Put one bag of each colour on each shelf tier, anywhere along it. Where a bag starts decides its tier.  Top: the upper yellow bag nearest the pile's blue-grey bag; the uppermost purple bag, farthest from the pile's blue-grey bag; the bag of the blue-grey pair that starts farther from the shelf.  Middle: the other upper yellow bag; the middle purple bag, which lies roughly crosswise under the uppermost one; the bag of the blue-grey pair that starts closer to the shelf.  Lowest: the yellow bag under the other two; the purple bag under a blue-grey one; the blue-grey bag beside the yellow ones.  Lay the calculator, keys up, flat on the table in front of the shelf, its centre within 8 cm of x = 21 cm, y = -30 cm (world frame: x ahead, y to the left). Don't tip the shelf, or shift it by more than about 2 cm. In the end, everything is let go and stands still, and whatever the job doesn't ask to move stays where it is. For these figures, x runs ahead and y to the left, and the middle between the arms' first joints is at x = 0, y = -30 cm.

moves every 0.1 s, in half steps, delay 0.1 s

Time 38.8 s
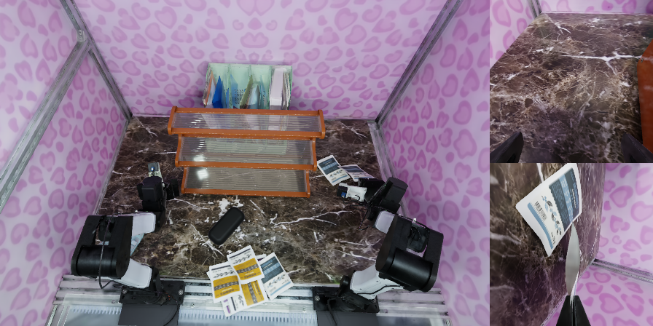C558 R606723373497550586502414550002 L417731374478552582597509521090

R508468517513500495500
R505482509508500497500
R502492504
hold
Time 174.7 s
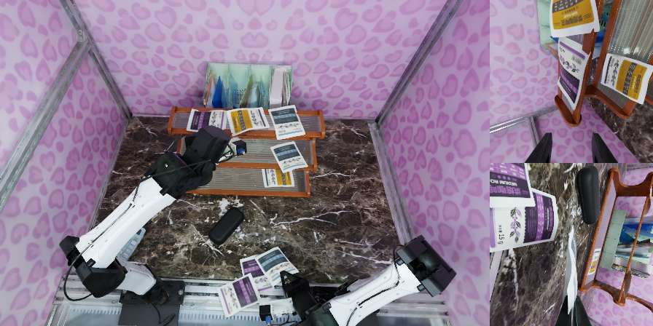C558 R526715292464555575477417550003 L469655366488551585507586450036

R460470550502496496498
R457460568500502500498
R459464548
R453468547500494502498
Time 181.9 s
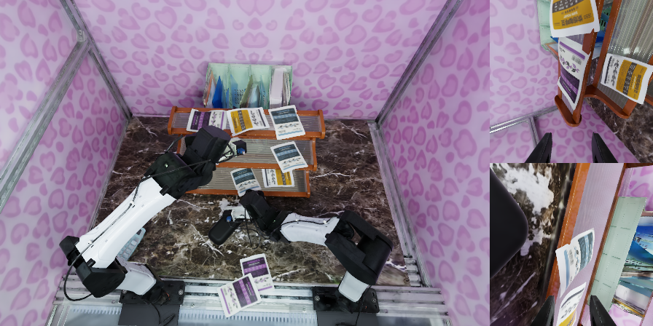C558 R502721354472558576479419554034 L469655366488551585507586450036

R525462469500508498500
R525502491497508494500
R521508494497506494500
R514498499500506496500
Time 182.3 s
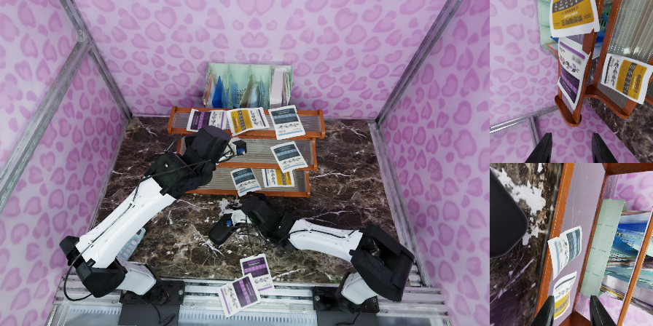C558 R503717350473559576479419555034 L469655366488551585507586450036

R510494501
R508492501
R504490502
R502490502
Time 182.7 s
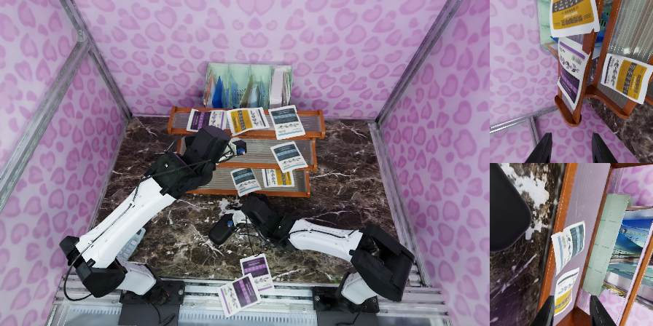C558 R505717350476560577479420556034 L469655366488551585507586450036

R500490502
R498490500
R496492500
R498496502
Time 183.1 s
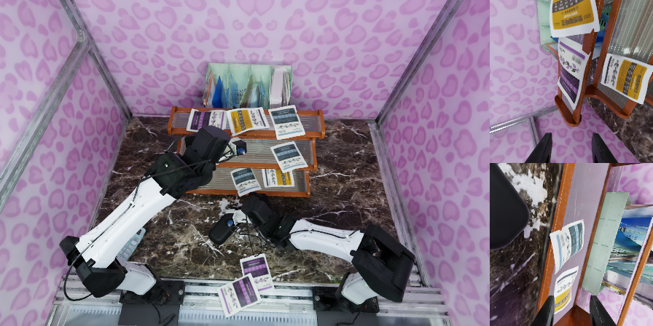C558 R505717350476559577479419555034 L469655366488551585507586450036

R498498502
hold
R496498500
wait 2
R495500473 L473510489494500499500
R494502445500498502500 L446520478490500499500
R494504421 L423530468484502498500
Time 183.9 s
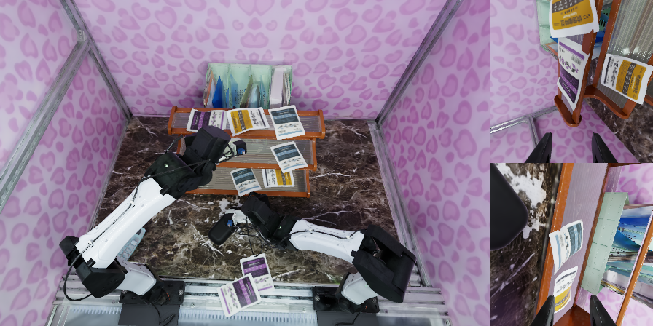C558 R504716347475558577480419554034 L467656366488552584507585448036

R503510436 L435520469488502499500
R508514441 L437520465486504499500
R511516435498504496500 L439532465484506500500
R509518418 L426546462478506502500
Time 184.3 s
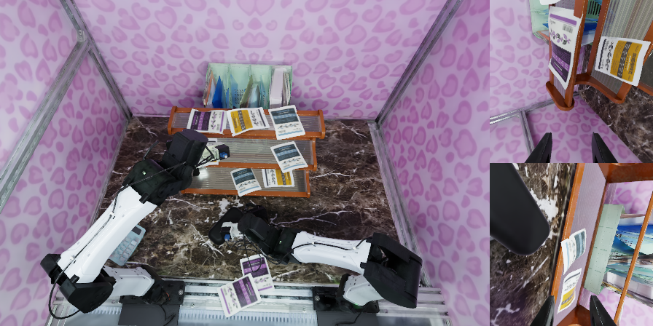C558 R502715338472558577480418554034 L456657362488555582510583446036

R511514439 L443534466482506502500
R514514443498504496500 L447530464484508500500
R515516437501506494500 L444536464482508500500
R512516423501504494500 L428546460478506500500
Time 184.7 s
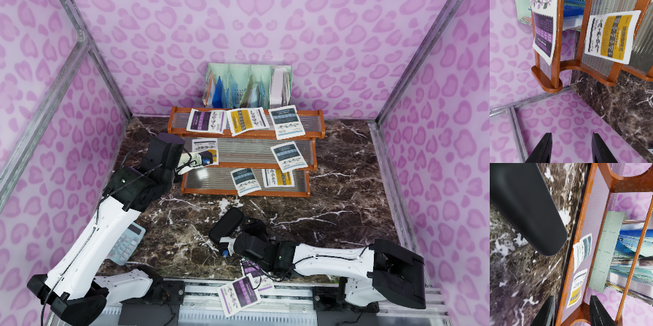C558 R501716325470558576479418554034 L444662358488562578511579439036

R513516439501504494500 L447534466482508500500
R518514446501506494500 L453534465482512500500
R516510441500506496500 L449540464480512500500
R512510427500504496500 L434548459476510499500
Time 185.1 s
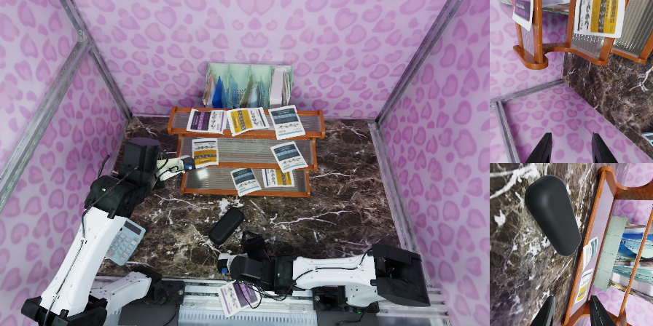C558 R500718313470559575477419554034 L432665354487566574512575435036

R510506445502506496500 L456538463480512498500
R508504449502508496500 L462538464482516498500
R508510445505508494500 L458540461480516496500
R508512428505504494500 L442546458478514496500
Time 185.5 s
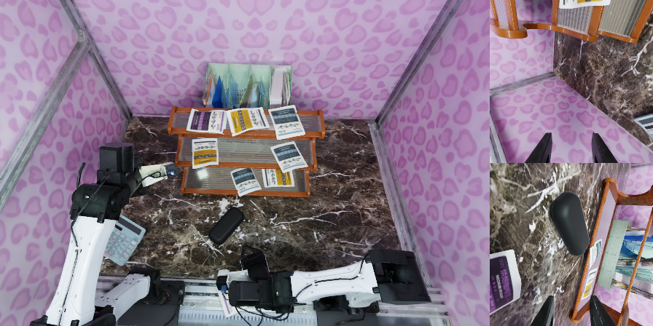C558 R499717302468559574478419554034 L421669349486572568513570430036

R509510449505506494500 L463536466482514496500
R513508449505506494500 L497528475486518497500
R510506443505506494500 L518520486490518497500
R508508426507504493500 L519518488492514495500
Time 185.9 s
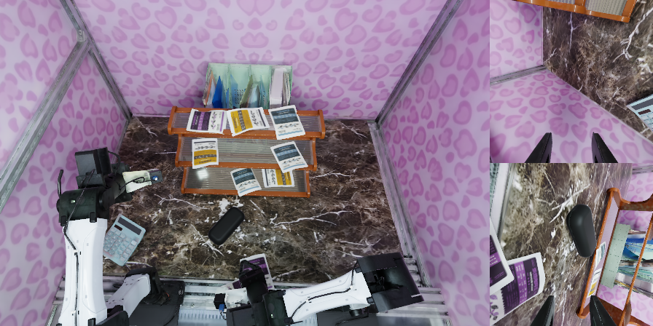C558 R499718292468559574478419555034 L414672346487575565513566426036

R508510420507504493500 L515516488492510495500
R514510427507506493500 L513516489494508495500
R517508435509506493500 L511516489494506497500
R518504460509506493500 L509512489494504497500
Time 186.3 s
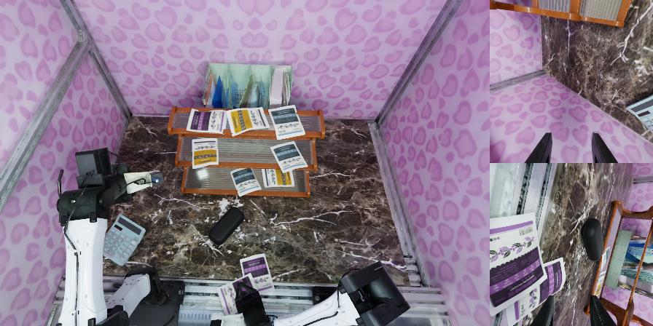C558 R496720275466560572478420556034 L415673346490576564510565424036

R517504470509506493500 L505506492
R517504476509506491500 L502502496
R513504471509502491500
R513506473509502491500
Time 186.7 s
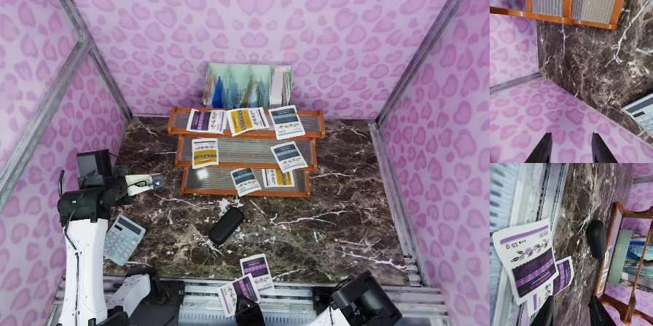C558 R496720269466559573479420556034 L416674345492577563510563423036

R514506479509502489500
R514506485509502489500
R513508487509500489500
R515508490509500489500
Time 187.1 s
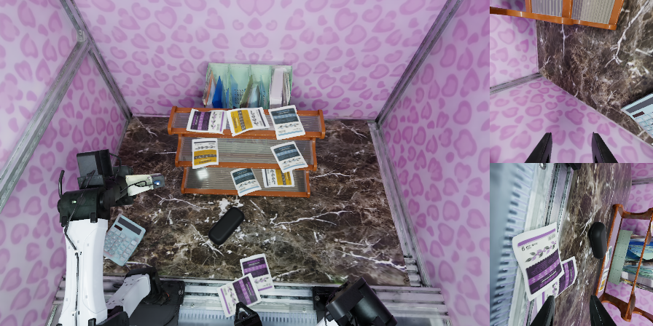C558 R496719265466559573480419555034 L416674345492577563510563423036

R513508487507500489500
R511508487507500489500
R513508493507500487500
R514510499507500487500
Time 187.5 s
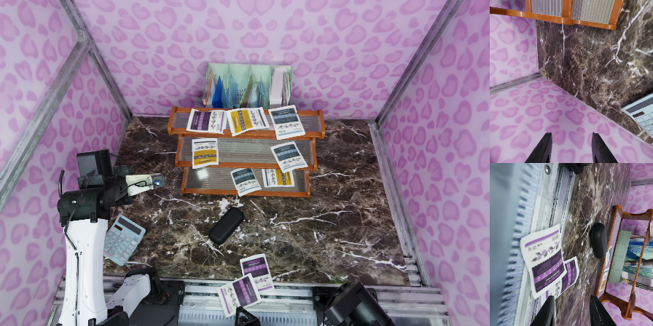C558 R496719262465559573481419555034 L416674345492577563510563423036

R516510504509500487500
R514510503507500487500
R514510503507500487500
R514510503507500487500
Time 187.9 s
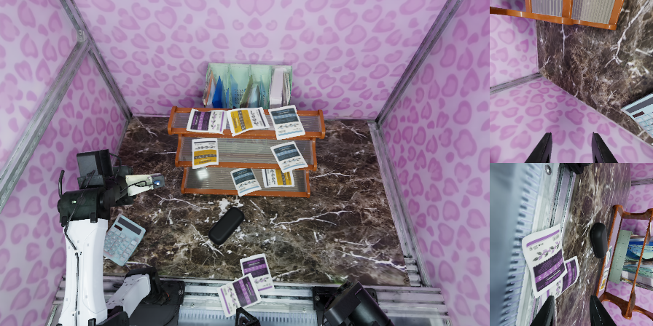C558 R496719262466558574480419555034 L416674345492577563510563423036

R512508503507500489500
R508504503505500492500
R504500502
hold
